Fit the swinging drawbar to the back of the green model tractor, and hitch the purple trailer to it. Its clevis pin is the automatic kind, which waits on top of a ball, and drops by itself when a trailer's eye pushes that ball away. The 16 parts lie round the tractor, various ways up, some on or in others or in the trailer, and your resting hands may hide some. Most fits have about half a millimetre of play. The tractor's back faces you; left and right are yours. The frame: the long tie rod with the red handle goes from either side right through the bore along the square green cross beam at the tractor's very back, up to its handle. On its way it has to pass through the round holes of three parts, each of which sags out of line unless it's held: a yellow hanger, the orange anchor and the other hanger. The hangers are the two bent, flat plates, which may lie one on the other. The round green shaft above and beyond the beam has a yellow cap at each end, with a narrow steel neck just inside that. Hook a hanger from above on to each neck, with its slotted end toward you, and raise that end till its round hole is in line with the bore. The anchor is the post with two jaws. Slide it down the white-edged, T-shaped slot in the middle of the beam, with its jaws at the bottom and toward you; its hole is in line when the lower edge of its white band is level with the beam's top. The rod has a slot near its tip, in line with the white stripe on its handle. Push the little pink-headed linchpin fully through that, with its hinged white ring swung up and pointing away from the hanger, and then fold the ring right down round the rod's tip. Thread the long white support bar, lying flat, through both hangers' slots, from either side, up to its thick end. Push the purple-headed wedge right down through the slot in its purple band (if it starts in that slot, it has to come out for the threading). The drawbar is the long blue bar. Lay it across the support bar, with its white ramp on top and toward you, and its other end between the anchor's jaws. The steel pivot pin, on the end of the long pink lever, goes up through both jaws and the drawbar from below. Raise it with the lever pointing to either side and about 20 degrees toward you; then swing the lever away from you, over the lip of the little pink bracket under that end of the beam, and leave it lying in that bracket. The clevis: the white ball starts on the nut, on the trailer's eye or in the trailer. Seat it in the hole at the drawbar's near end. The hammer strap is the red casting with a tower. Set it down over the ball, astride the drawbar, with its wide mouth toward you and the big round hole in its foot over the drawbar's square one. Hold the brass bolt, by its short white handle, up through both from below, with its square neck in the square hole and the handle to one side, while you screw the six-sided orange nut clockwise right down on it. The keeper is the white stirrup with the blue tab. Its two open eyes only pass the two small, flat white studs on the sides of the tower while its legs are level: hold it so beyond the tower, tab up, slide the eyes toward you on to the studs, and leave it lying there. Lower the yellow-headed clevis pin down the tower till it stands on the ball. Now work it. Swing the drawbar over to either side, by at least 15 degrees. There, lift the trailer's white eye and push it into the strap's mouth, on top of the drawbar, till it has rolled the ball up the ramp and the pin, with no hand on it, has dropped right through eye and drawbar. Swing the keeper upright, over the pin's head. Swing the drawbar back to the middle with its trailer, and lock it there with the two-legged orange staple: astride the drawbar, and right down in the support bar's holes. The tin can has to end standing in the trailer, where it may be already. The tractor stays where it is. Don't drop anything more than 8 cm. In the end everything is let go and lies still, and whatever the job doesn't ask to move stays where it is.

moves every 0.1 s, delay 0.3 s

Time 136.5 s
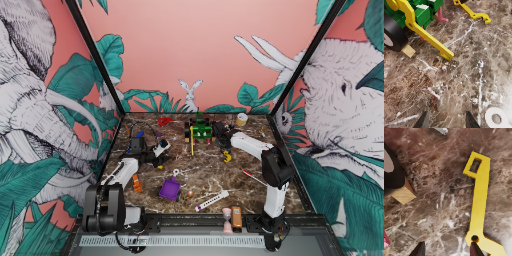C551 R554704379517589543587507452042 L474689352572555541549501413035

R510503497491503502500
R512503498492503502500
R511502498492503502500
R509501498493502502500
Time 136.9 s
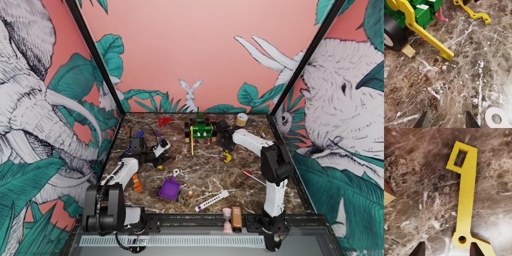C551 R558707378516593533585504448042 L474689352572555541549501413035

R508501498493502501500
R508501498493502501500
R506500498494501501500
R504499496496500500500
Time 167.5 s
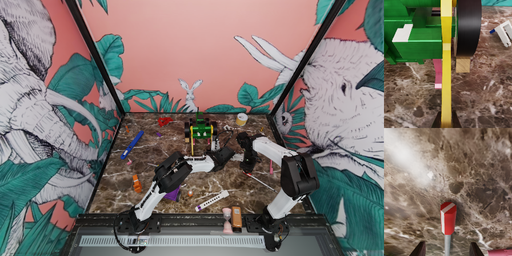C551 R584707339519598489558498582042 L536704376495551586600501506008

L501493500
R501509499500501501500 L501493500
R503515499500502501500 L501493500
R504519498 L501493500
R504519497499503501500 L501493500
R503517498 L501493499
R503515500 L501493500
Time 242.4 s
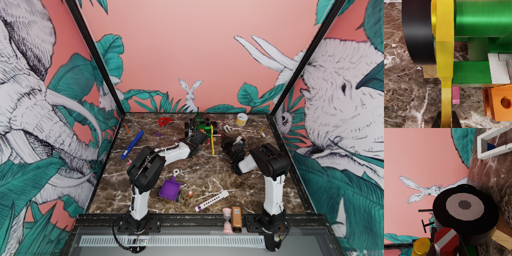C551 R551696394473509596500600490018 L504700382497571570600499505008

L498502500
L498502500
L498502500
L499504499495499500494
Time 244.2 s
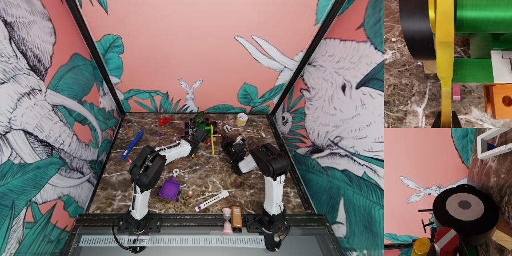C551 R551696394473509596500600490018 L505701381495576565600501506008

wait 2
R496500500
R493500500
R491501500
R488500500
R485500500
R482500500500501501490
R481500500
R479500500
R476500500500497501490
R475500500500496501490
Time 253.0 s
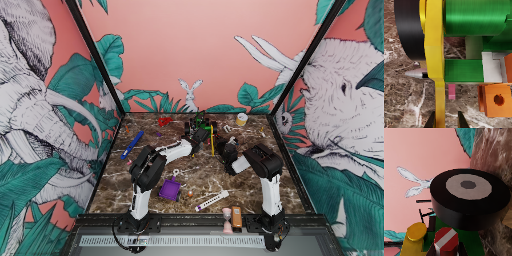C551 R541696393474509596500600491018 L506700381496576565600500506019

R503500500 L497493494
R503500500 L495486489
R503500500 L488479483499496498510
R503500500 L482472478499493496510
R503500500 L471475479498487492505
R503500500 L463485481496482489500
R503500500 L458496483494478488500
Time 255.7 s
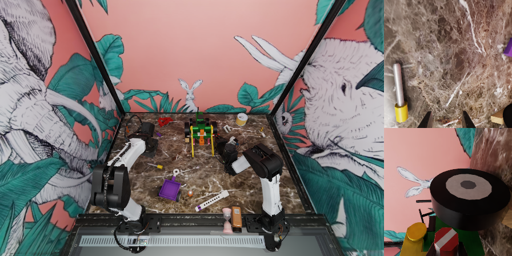C551 R541696393474509596500600491018 L447697363498594534518466592028

R503500500 L469510480493479484500
R503500500 L470512480493479484500
R503500500 L470515480492479484500
R503500500 L471516481491480483500
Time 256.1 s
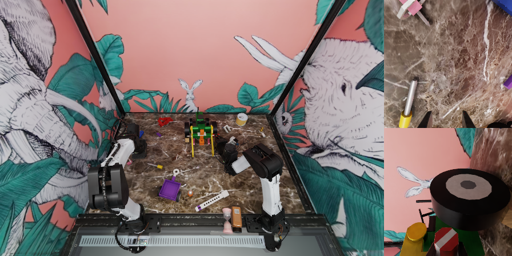C551 R541696393474509596500600491018 L434698360504595531491469595028

R503500500 L471515483492480483500
R503500500 L473512486493481484500
R503500500 L478509488495483486500
R503500500 L484507489495486488500
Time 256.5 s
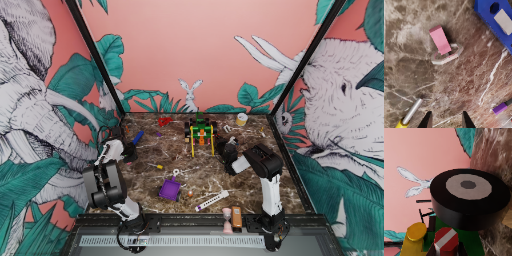C551 R541696393474509596500600491018 L422702356510596527465478591028

R503500500 L493505491496491491500
R503500500 L495505492497492492500
R503500500 L495505492497493492500
R503500500 L493505491497493492500
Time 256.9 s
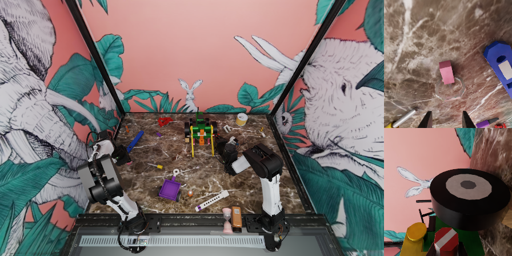C551 R541696393474509596500600491018 L413705354516595526447486584028

R503500500 L493505491496493493500
R503500500 L495505491497494493500
R503500500 L496504492497494494500
R503500500 L496505491497494494500
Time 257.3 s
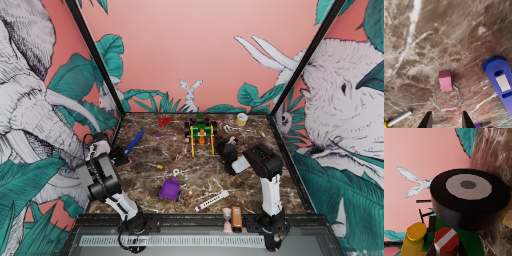C551 R541696393474509596500600491018 L410706353519595526441490580028

R503500500 L497504492497495494500
R503500500 L499503493497496495500
R503500500 L501502493497498496500
R503500500 L503502493497499496500
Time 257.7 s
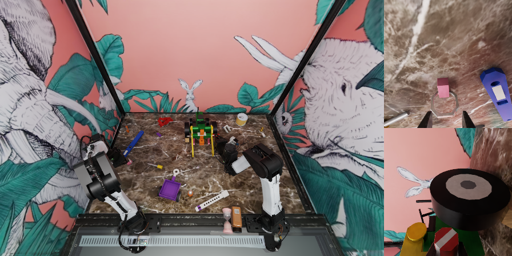C551 R541696393474509596500600491018 L408707352521594527436492577028

R503500500 L504502493497499496500
R503500500 L504502493497499496500
R503500500 L504502493498499497500
R503500500 L503501494498499497500
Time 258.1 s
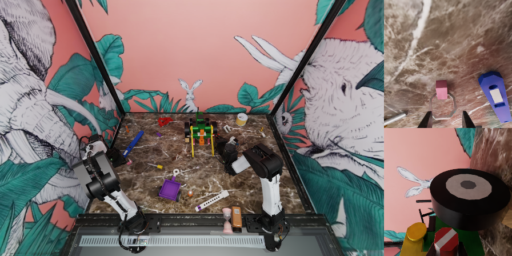C551 R541696393474509596500600491018 L407707352521594526435493576028

R503500500 L502501495
R503500500 L502501496
R503500500 L501501498
R503500500
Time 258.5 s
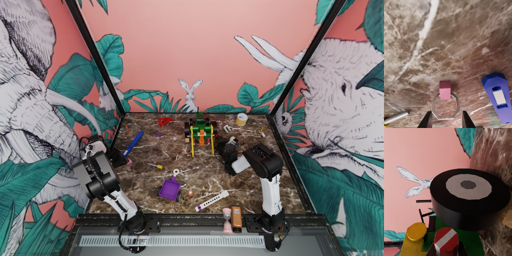C551 R541696393474509596500600491018 L407707351523594525435496576028

R503500500
R503500500
R503500500 L503508501
R503500500 L505514502
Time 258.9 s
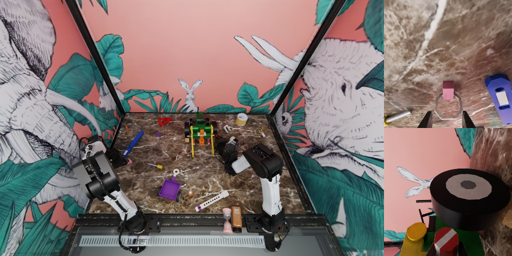C551 R541696393474509596500600491018 L408708351524594525434497575028

R503500500 L506518503500501500500
R503500500 L506516504
R503500500 L504513506
R503500500 L503510507
R503500500 L503510506
R503500500 L503511505
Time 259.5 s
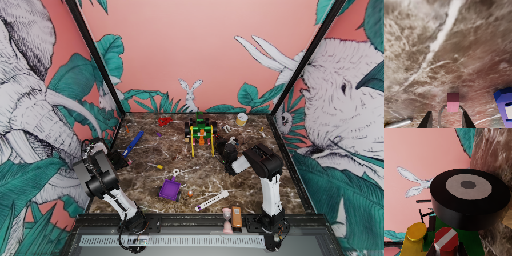C551 R541696393474509596500600491018 L409712350525594523434499575028

R503500500 L504511505
R503500500 L504511505
R503500500 L504508505
R503500500 L503505504
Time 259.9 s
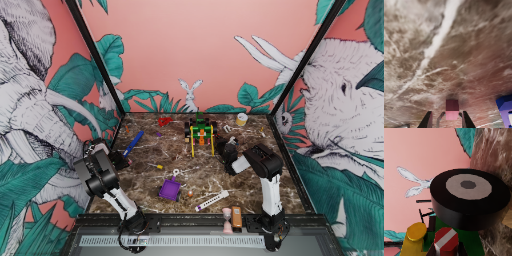C551 R541696393474509596500600491018 L409715351525594524434499575028

R503500500 L503503504
R503500500 L503502503
R503500500 L503502503
R503500500 L503502502
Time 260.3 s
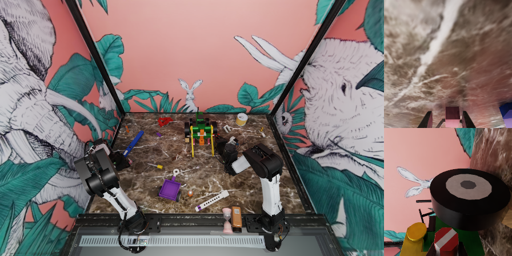C551 R541696393474509596500600491018 L409716351525594524434499575028

R503500500 L502502502
R503500500 L501502501
R503500500
R503500500
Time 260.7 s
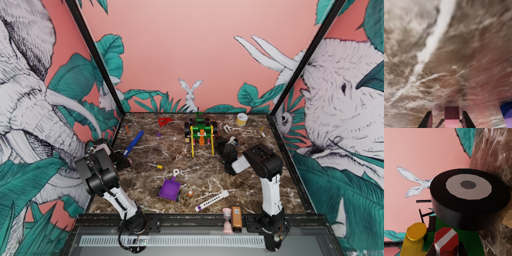C551 R541696393474509596500600491018 L410717352525594524434498575028

R503500500
R503500500
R503500500
R503500500 L500500499499501500472
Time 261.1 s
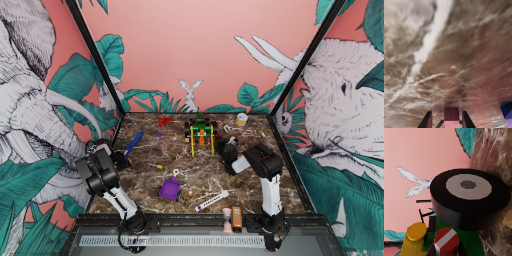C551 R541696393474509596500600491018 L410717352525594525434497575028

R503500500 L500500499499501500472
R503500500 L500500499499501500488
R503500500 L500500499499501500488
R503500500 L499500499499501500488
R503500500
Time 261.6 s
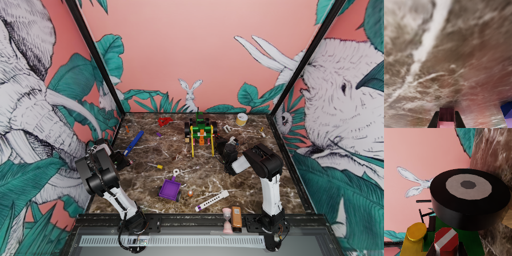C551 R541696393474509596500600491018 L410717352525594525434497575013

R503500500
R503500500
R503500500
R503500500
R503500500
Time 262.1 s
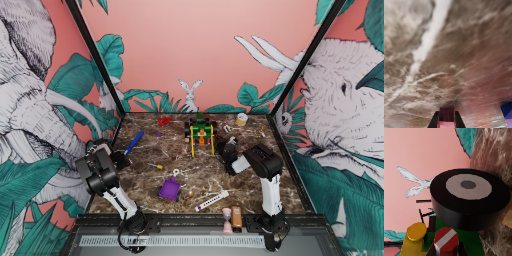C551 R541696393474509596500600491018 L410717352525594524435498576013

R503500500
R503500500
R503500500
R503500500
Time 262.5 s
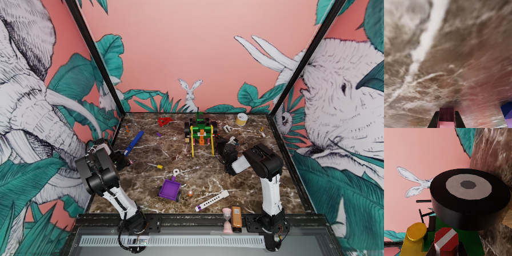C551 R541696393474509596500600491018 L410717352525594524435498576013

R503500500
R503500500
R503500500
R503500500 L500487500
R503500500 L500475500
R503500500 L504467503504505502490
R503500500 L508462506508510504490
R503500500 L514467507512516505490
R503500500 L518473510515520506490
R503500500 L519480511517522506490
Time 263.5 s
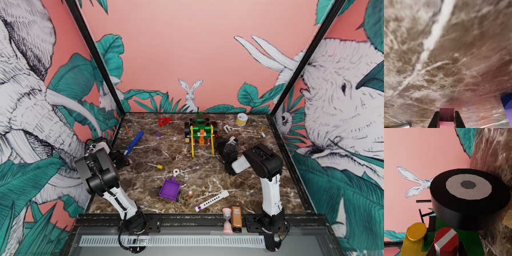C551 R541696393474509596500600491018 L411713351527594522437500577013

R503500500 L521485511518524505490
R503500500 L521486512519524506490
R503500500 L520485515520525506490
R503500500 L519483516521525507490
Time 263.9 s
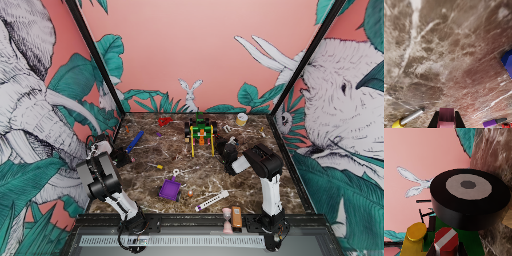C551 R541696393474509596500600491018 L416708352527593525452491587013

R503500500 L519482517522525507490
R503500500 L519483517523524507490
R503500500 L520483517523524507490
R503500500 L520483517523524507490
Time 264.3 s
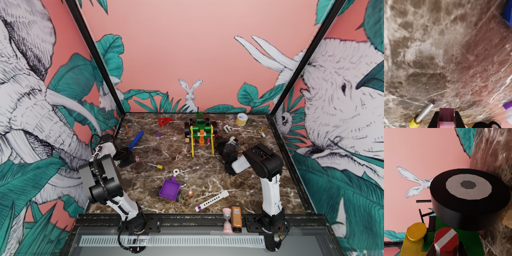C551 R541696393474509596500600491018 L422707353530591529475479594013

R503500500 L519482518523525507490
R503500500 L519481518524525507490
R503500500 L520481518524525507490
R503500500 L521481517524524508490
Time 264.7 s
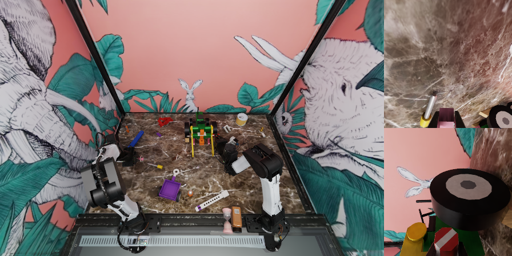C551 R541696393474509596500600491018 L429706354533588533498465594013

R503500500 L521481517525524508490
R503500500 L520480518525524508490
R503500500 L520480518526524507490
R503500500 L520479519526524507490
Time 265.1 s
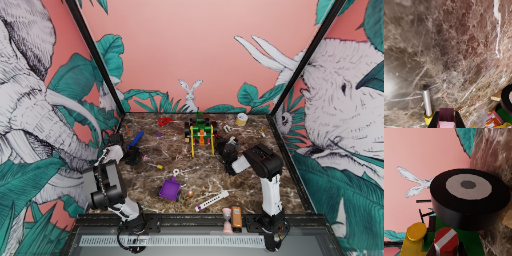C551 R541696393474509596500600491018 L435704356537585537522453586013

R503500500 L521479518526524507490
R503500500 L521478518527524507490
R503500500 L522478518527524508490
R503500500 L522477517528524508490
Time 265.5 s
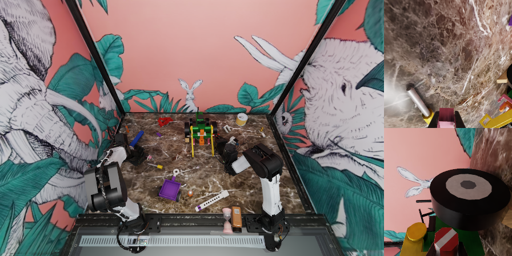C551 R541696393474509596500600491018 L441703358541582541542444571013

R503500500 L522477517528524507490
R503500500 L522476517529524507490
R503500500 L522476517529524507490
R503500500 L523475517529524507490
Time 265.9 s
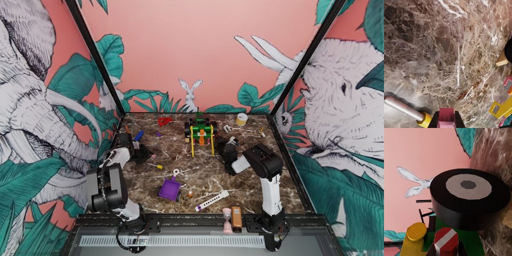C551 R541696393474509596500600491018 L447702360545578544560437550013

R503500500 L523474518530524507490
R503500500 L523474517530523506490
R503500500 L523475516530523506490
R503500500 L524476516530523506490
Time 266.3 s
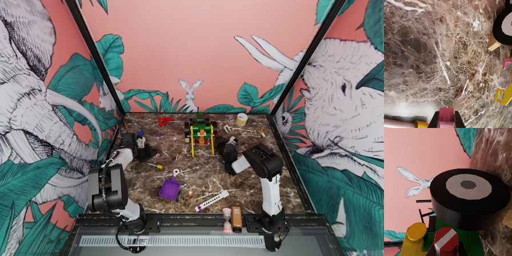C551 R541696393474509596500600491018 L453701362550574546572436525013

R503500500 L524475516531523506490
R503500500 L524475516531523506490
R503500500 L524476515530523506490
R503500500 L524477515530523505490
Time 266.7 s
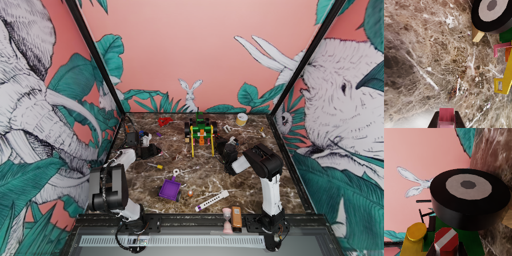C551 R541696393474509596500600491018 L459698365555569547579438497013

R503500500 L525479514530523505490
R503500500 L525479515530522505490
R503500500 L525478514531522505490
R503500500 L525477514531522504490
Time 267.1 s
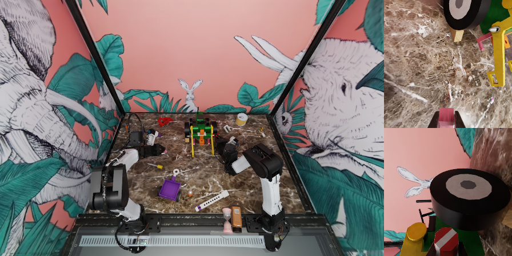C551 R541696393474509596500600491018 L465696367561563548579447470013

R503500500 L525477514531522504490
R503500500 L525477513531522504490
R503500500 L526475514532522503490
R503500500 L525472515533522503490
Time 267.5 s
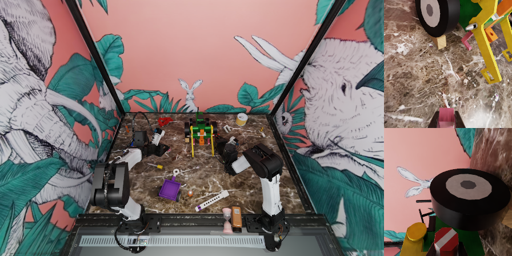C551 R541696393474509596500600491018 L471695369566558547574460446013

R503500500 L526471516534521503490
R503500500 L526469516535521502490
R503500500 L526468516535521502490
R503500500 L526469516535521502490
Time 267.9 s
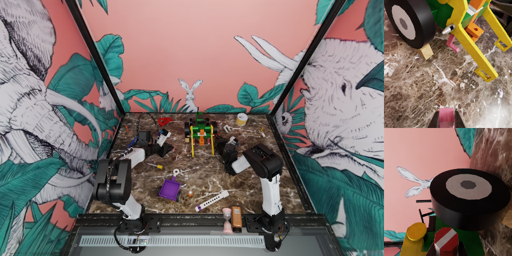C551 R541696393473509596500600491018 L477695370572554544564475427013

R503500500 L526468515535521501490
R503500500 L526469513535521501490
R503500500 L526469512535521501490
R503500500 L526469512535521500490
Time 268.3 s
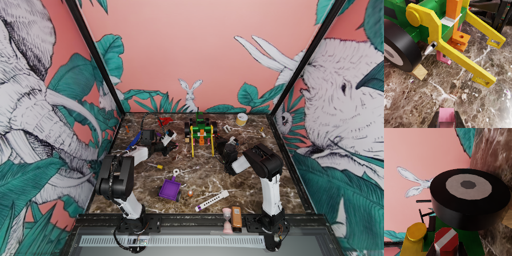C551 R541696393473509596500600491018 L483693372577548542550496413013

R503500500 L526469512536520500490
R503500500 L526470511535520499490
R503500500 L526470509535520499490
R503500500 L525470509535519499490
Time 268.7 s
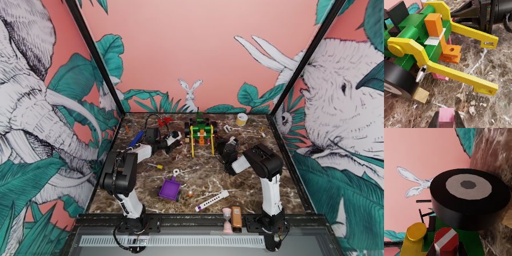C551 R541696393473509596500600491018 L490691375582542538533518407013

R503500500 L523471508533518498490
R503500500 L520472506529515498490
R503500500 L515476507524512497490
R503500500 L512479508520510497490
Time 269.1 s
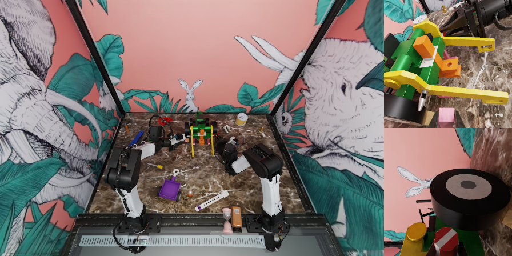C551 R541696393473509596500600491018 L496689377587537533518540410013

R503500500 L510482509518509496490
R503500500 L510483509517508496490
R503500500 L509483508516508496490
R503500500 L509481507515507496490
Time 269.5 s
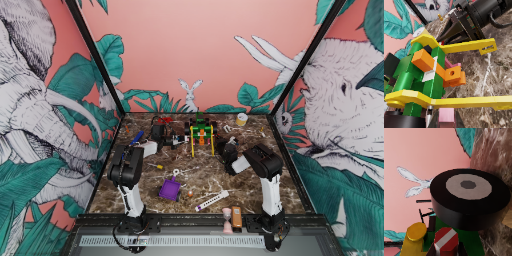C551 R541696393473509596500600491018 L499689379589533530509552415013

R503500500 L508480505514506496490
R503500500 L507479503512505496490
R503500500 L507479502511505496490
R503500500 L506480502510505495490
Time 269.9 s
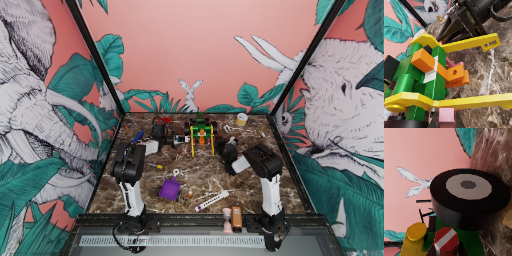C551 R541696393473509596500600491018 L500690381590532529506557418013

R503500500 L506480502509505495490
R503500500 L505482502508504496490
R503500500 L504487501506502497490
R503500500 L502493501504501499490
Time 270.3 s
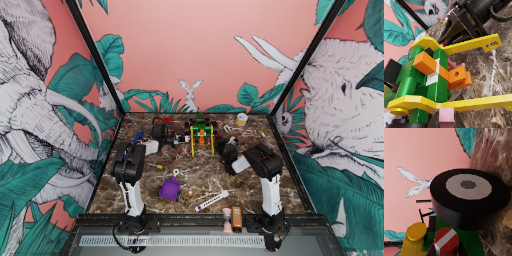C551 R541696393473509596500600491018 L501689381591530529505560420013

R503500500 L501496500
R503500500
R503500500
R503500500
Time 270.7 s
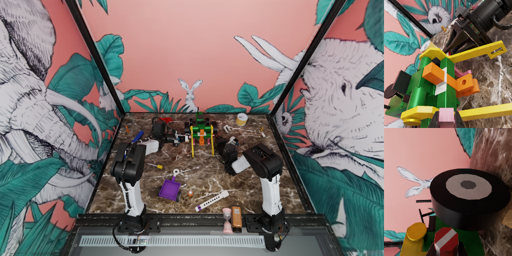C551 R541696393473509596500600491018 L502685382593526528505565424013

R503500500
R503500500 L499501501
R503500500 L499503503
R503500500 L499503503
R503500500 L499503503
R503500500 L499503503
R503500500 L499503503
R503500500 L499503503
R503500500 L499504502
R503500500 L499503501
R503500500 L499502501
R503500500
